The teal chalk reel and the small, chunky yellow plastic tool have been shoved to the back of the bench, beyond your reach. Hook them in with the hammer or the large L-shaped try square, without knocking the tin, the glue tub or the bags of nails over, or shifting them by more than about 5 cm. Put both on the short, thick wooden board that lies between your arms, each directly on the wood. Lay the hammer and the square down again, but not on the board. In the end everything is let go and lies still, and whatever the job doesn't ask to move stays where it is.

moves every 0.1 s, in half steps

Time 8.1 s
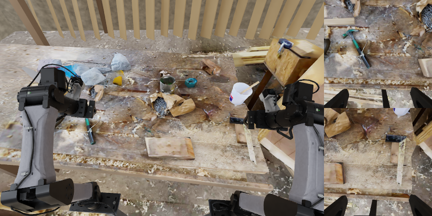C551 R600632341502586550600500495092 L422634352503586550600500495092

L491528502506492500495
L484558506510486502495
L482556507513484502500
L477542517524480506495
L471534528532478507495
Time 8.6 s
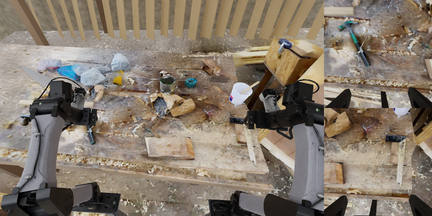C551 R600632341502586550600500495092 L421649351500587549600500501084

L467550526532474507500
L473524526528480505500
L468522530529478506494
L465526533532476507494
L464548526532472507500
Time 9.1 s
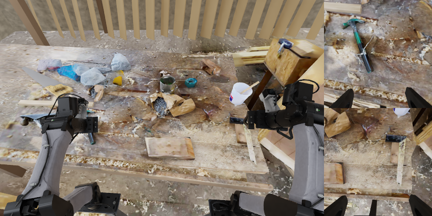C551 R600632341502586550600500495092 L417664352492583555599501512078

L467526523526476506500
L465520530531476508494
L463522534533474508494
L461544528533472508500
L468524525529478506500
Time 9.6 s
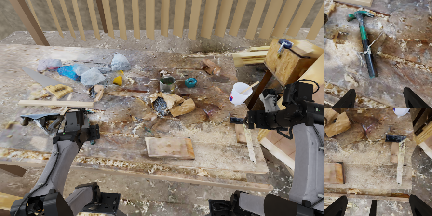C551 R600632341502586550600500495092 L413680352483579558597503524072

L466516532532478507494
L466512537535476507494
L465526533533474508500
L467524529529476506500
L469514532526480506495
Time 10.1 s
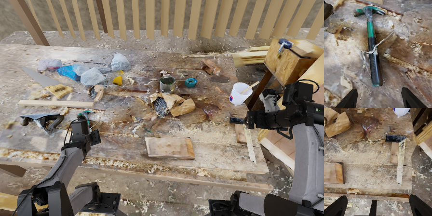C551 R600632341502586550600500495092 L409691353474573563593503535065

L472502532526482506495
L477498528525484505500
L480498525522486504500
L481496521520488504500
L483494520517490504500
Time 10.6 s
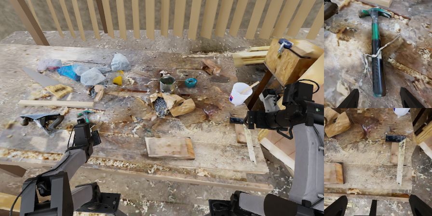C551 R600632341502586550600500495092 L407695355469569566591501541062

L483494517517490504500
L485496516514490504500
L486498515514490504500
L488492513513492502500
L489488512513492502500
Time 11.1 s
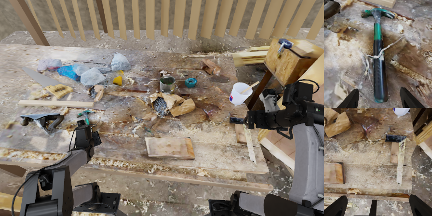C551 R600632341502586550600500495092 L406698356467566567590501544062

L491484511511494504500
L492486509510494502500
L491488508507494502500
L492490507507496502500
L494490505504496502500
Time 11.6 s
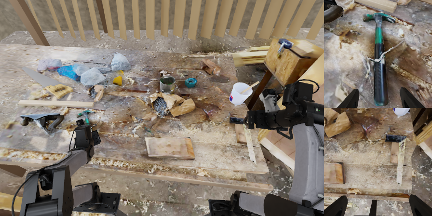C551 R600632341502586550600500495092 L405696357465564568589500546062

L495494504
L497496503
L498496501
L500496503
L500496503
L500496503
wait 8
L503522503
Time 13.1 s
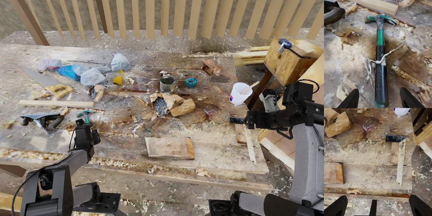C551 R600632341502586550600500495092 L404696357464563568588500547062

L504542505
L504554505
L507546499
L506536498
L504528499507500502500
